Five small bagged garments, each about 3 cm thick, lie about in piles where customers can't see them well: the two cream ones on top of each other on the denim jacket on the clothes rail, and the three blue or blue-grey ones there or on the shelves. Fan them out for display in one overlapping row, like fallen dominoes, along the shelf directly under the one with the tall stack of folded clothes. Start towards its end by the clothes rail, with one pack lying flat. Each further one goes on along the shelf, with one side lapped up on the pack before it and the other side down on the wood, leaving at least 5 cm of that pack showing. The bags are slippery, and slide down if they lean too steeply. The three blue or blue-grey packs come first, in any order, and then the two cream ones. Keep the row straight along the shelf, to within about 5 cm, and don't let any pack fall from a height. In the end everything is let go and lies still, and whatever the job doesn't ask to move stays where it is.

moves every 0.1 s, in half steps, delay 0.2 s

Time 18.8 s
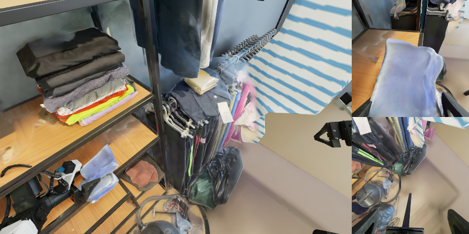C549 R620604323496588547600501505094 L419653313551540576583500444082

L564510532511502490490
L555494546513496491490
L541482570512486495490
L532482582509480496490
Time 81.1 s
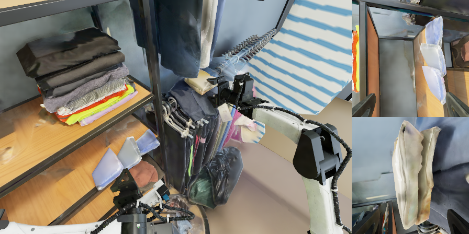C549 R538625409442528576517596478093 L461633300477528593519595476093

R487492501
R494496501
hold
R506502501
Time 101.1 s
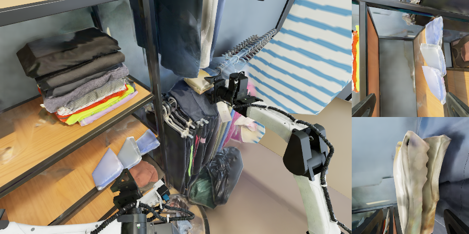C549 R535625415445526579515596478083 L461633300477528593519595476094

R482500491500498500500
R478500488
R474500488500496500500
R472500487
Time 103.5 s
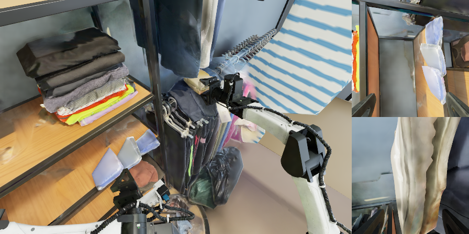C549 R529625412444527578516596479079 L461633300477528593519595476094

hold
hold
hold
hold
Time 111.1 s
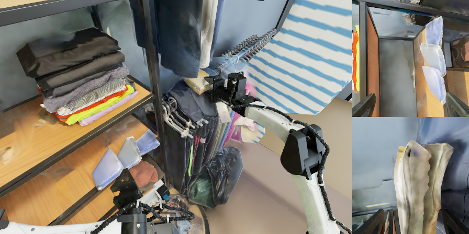C549 R535625416447526581515597479080 L461633300477528593519595476094

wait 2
R505500503
R511500505500502500500
R517500508
R522500510
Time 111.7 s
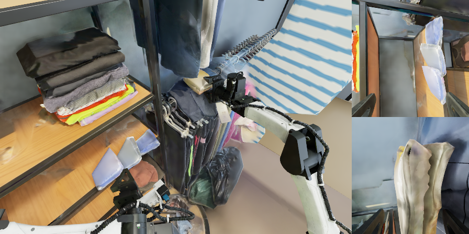C549 R535625416448526581515597479080 L461633300477528593519595476094

R524500510
R528500513500504500500
R534500514
R539500518500506500500
R545500519500508500500
R546500522500508500500
R548500522500508500500
R552500523500508500500
R552502523500510500500
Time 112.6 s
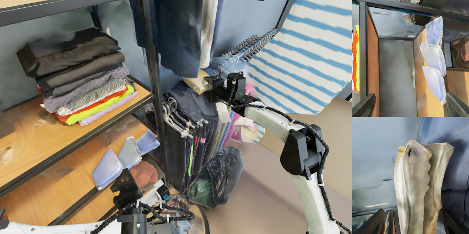C549 R535625416447526581515597479080 L461633300477528593519595476094

R554502523500510500500
R555502526500510500500
R557502526500510500500
R559502527500510500500
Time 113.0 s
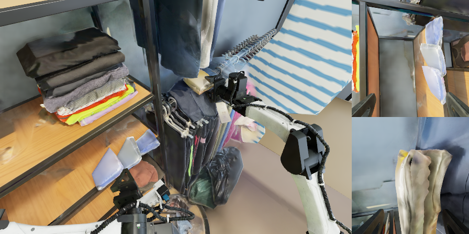C549 R537625417448525582514597479080 L461633300477528593519595476094

R559502527500512500500
R557502526500512500500
R557502526500510500500
R557502526500510500500
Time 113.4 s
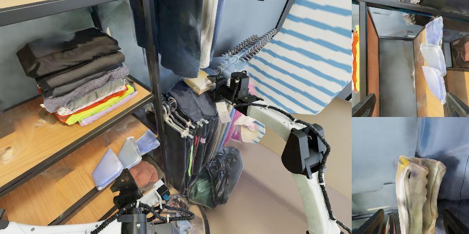C549 R539625419449525582514597479080 L461633300477528593519595476094

R559502527500512500500
R559502527500512500500
R557502526500512500500
R557502526500512500500
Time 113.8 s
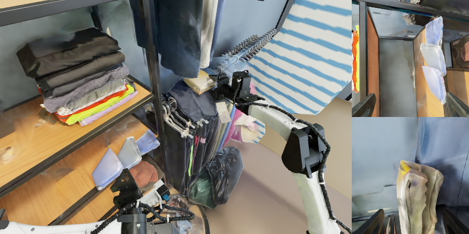C549 R542625420450525583514597479080 L461633300477528593519595476094

R559504527500512500500
R562504525500512500500
R561504527500512500500
R558502524500512500500
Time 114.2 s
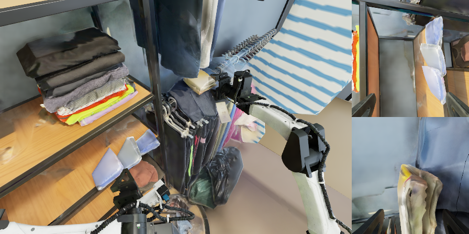C549 R544625421451525584513597479080 L461633300477528593519595476094

R556502524500510500500
R556502524500510500500
R557502526502512500500
R559504527500512500500
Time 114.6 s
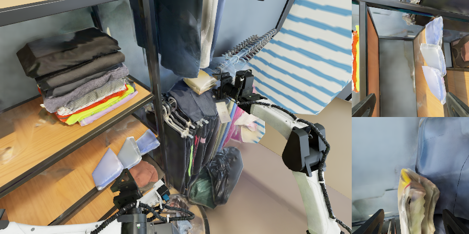C549 R546625423453524585513597479080 L461633300477528593519595476094

R557504526500512500500
R555502528502512500500
R555502530502510500500
R551502527502510500500
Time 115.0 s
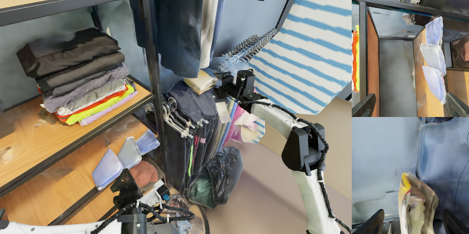C549 R548625424454523586512597480080 L461633300477528593519595476094

R550504524502510500500
R547504520500510500500
R543502517500508500500
R543500517500508500500
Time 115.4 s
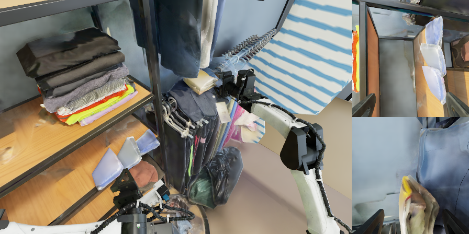C549 R550625426454522586512597481080 L461633300477528593519595476094

R544500515500508500500
R538502513500508500500
R527502509
R509502504
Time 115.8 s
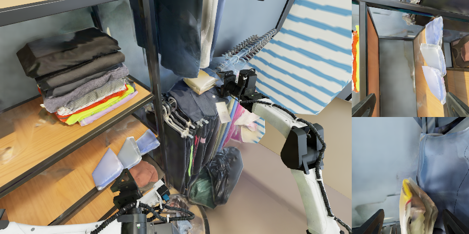C549 R553625428456522587511598481080 L461633300477528593519595476094

hold
R494502499
R496502499
hold
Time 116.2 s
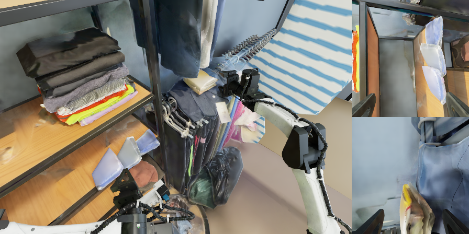C549 R556625428458522588511597481080 L461633300477528593519595476094

R494502499
R488502497
R485500494500498500500
R479502493
R473502491500496500500
R469502490
R470502489500496500500
R472502489
R473502491500496500500
R474502489
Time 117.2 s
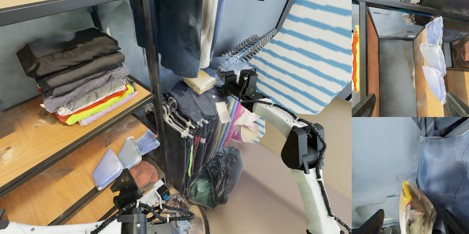C549 R553625427456522587511597481080 L461633300477528593519595476094

R474502489500496500500
R472502489
R472502489500496500500
R478502490
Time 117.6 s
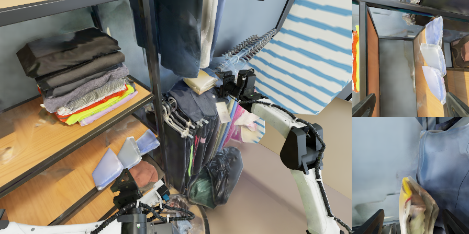C549 R550625427455522586512597481080 L461633300477528593519595476094

R481502493
R483502494
R485502494
R487502495
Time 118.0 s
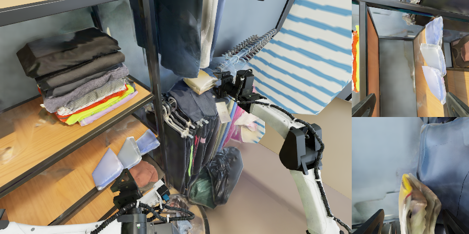C549 R548625426454522586512597481080 L461633300477528593519595476094

R489502495
R491502496
R491502496
R491502496
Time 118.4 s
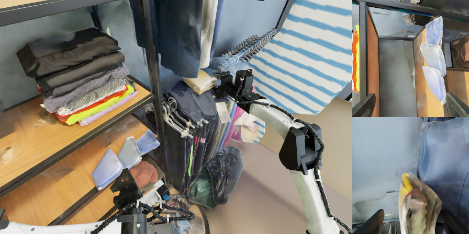C549 R547625426453522586512597481080 L461633300477528593519595476094

R491502496
R495502497
hold
hold
R504498501
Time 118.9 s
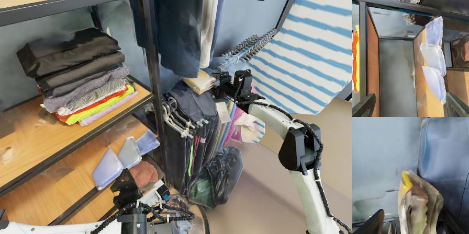C549 R546625425453522585512597481080 L461633300477528593519595476094

R504492501
R502490500
R502492500
R502492500
R502494500
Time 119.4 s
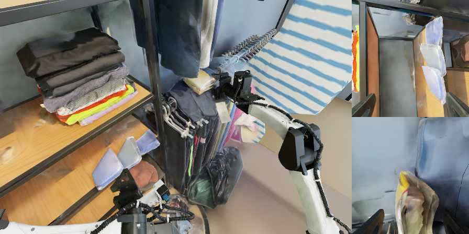C549 R546626425453523585512597480080 L461633300477528593519595476094

R502494500
R502494500
R502496500
R502496500
R502494500
R502496500
R502496500
R502496500
R500496500
R500496500500498500495
R500496500500498500495
R500496500500498500495
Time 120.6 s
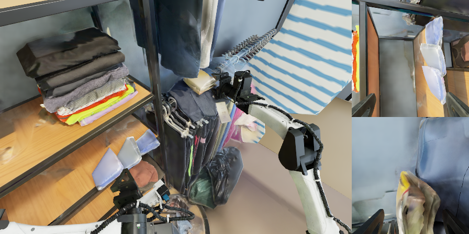C549 R546626425453523585512597481079 L461633300477528593519595476094

R496496499500498500495
R498496500500498500495
R498496500500498500495
R500496500500500500495
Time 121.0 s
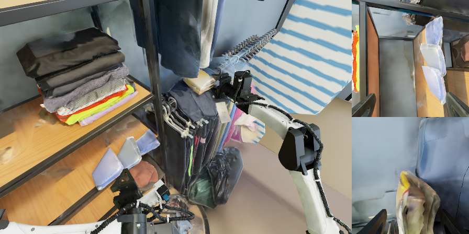C549 R546626425453523585512597481072 L461633300477528593519595476094

R498498500500500500495
R498498500500500500495
R500498500500500500495
R500498500500500500495
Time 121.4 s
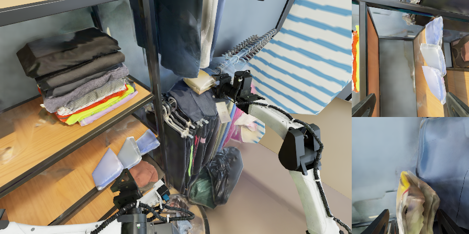C549 R546626425453523585512597481066 L461633300477528593519595476094

R500498500500500500495
R500498500500500500495
R500498500500500500495
R500500500500500500495
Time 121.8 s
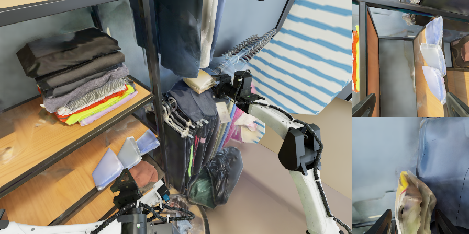C549 R546625425453523585512597481059 L461633300477528593519595476094

R500500500500500500495
R500502500500500500495
R500502500500500500495
R500500500500500500495
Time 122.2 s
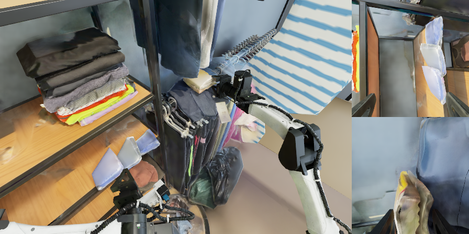C549 R546625425453523585512597481053 L461633300477528593519595476094

R500500500500500500495
R500502500500500500495
R500500500500500500495
R500500500500500500509
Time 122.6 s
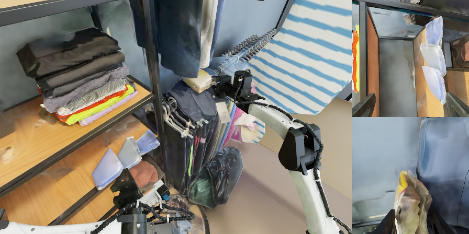C549 R546625425453523585512597481049 L461633300477528593519595476094

hold
hold
hold
hold
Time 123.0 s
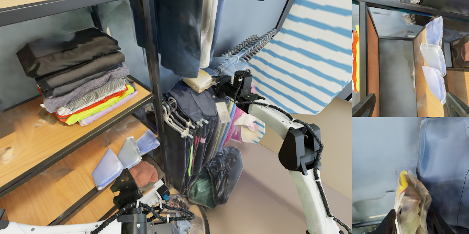C549 R546625425453523585512597481048 L461633300477528593519595476094

R504500499
R507498498
R512496495
R514494491498502500500
R516494492
R521494489
R526492486495502497500
R529492484495504497500
R531490483495504497500
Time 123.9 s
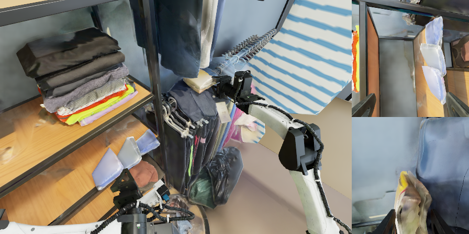C549 R546626425453522586512597481049 L461633300477528593519595476094

R531492481493504496500
R531492483495504497500
R531494483495504497500
R533494483495504497500
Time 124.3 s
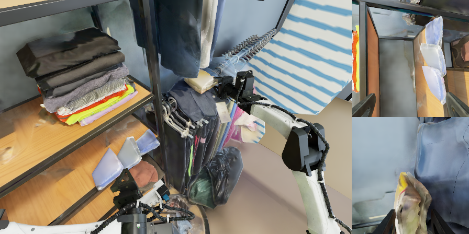C549 R548626424454524586512597479049 L461633300477528593519595476094

R529492484495502497500
R526494486495502497500
R522494487495502497500
R520494486
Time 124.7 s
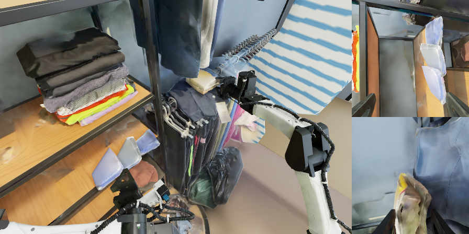C549 R551626423455525586512597478049 L461633300477528593519595476094

R518494486
R518492486
R518492486
R517492488
R515494489
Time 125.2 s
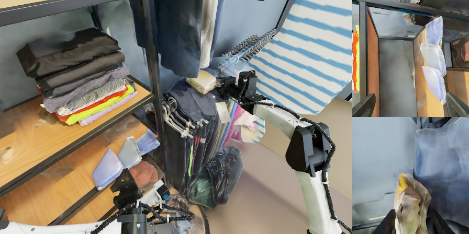C549 R551626423455525586512597478049 L461633300477528593519595476094

R510496492
R503498495
hold
hold
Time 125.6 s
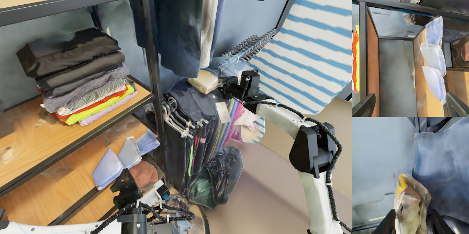C549 R553625421456527586513596476049 L461633300477528593519595476094

hold
R498500500500500500514
R498500500500500500513
R498496501502500500507
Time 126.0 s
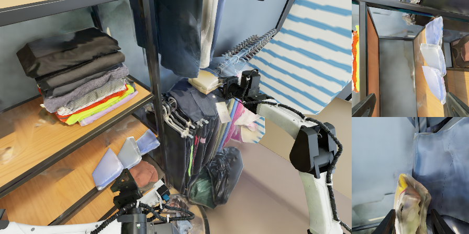C549 R554625421457528586513596476051 L461633300477528593519595476094

R497488503
R497488503
R497488503
R498488501506500501515
